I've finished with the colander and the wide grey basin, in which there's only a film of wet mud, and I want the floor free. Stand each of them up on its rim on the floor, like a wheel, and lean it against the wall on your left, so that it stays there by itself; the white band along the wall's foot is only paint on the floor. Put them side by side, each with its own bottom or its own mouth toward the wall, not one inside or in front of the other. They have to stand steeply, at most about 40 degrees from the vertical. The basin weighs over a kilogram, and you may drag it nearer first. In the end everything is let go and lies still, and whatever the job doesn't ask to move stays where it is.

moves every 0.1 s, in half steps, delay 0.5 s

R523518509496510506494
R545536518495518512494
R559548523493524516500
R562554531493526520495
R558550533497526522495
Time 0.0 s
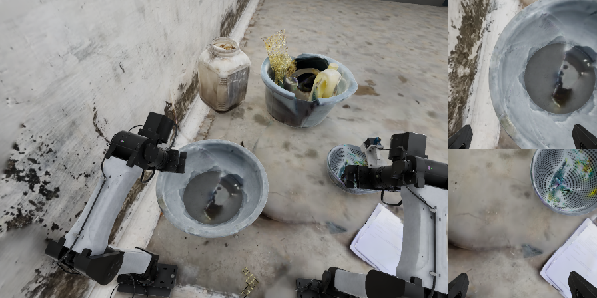C550 R614644345507588547600497492095 L460646357505586550599502488095

R554546533499524522500
R556546533497526524494
R556548535497526524494
R556546533497526524500
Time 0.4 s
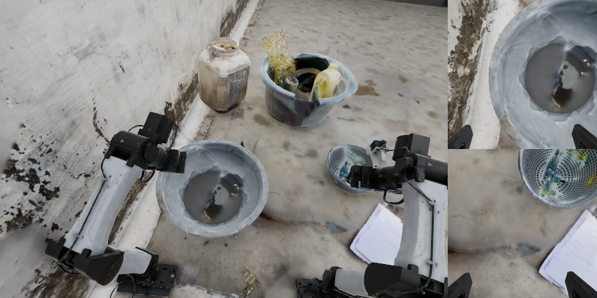C550 R622650346507590542598500483088 L460646357505586550599502488095

R558542533499526522494
R560538535501528522494
R560532537501528520500
R562532537501528520494
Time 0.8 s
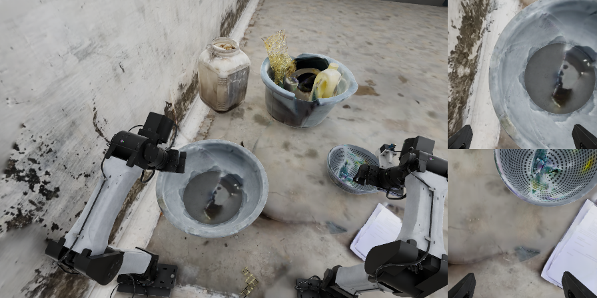C550 R632659349504593537595508468081 L460646357505586550599502488095

R562534537501528520494
R560534533499528520500
R560538533499530520494
R562538533499530522494
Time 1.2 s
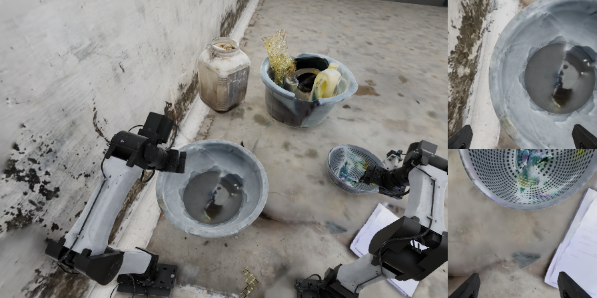C550 R642670352499595532588516454074 L460646357505586550599502488095

R560538529497530522500
R560540529497530522494
R555542525495530524494
R547540521495528524500
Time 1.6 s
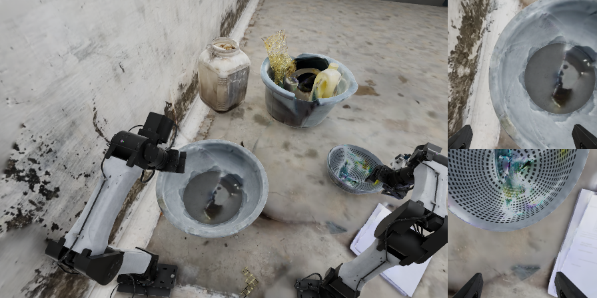C550 R653678356495596529578522442068 L460646357505586550599502488095

R531526512495522520500
R520522507495518520494
R516516507497516518494
R519516509497516518500
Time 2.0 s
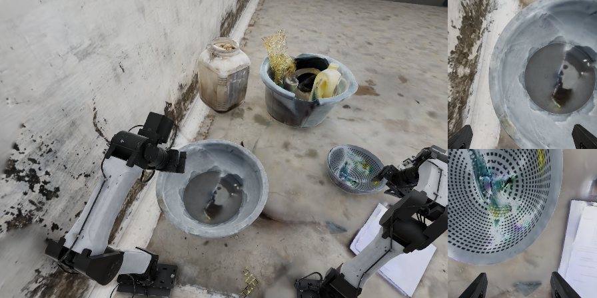C550 R664686361492596528567526430060 L460646357505586550599502488095

R516520503495514518500
R510518499495512516500
R504514498497510514500
R502512498497510514500
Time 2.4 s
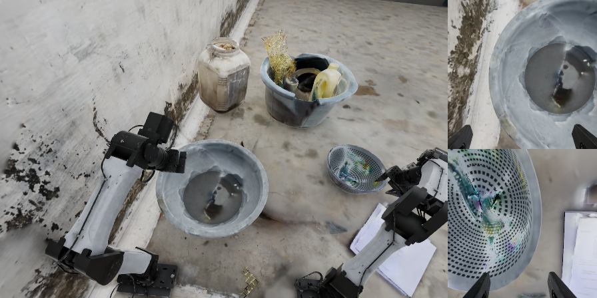C550 R671691364488596527557528423054 L460646357505586550599502488095

R504510502499510514500
R508512502499510514500
R504514498497508514500
R500510496497506512500
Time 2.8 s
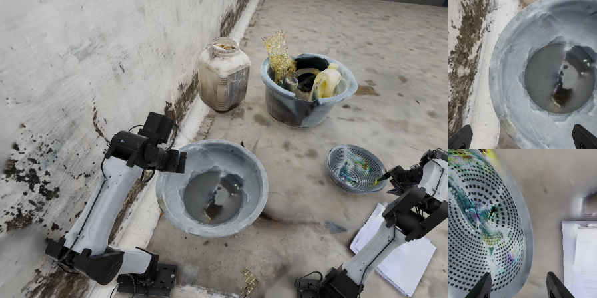C550 R675694365487595526552530420053 L460646357505586550599502488095

R494506494497504510500
R492502494499502510500
R492502494498502508500
R494502496500502508500
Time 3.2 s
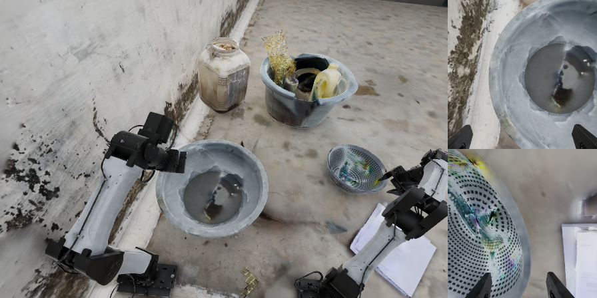C550 R677696366485595527548530418053 L460646357505586550599502488095

R494502496498502508500
R494502496498502506500
R496502496
R496502496
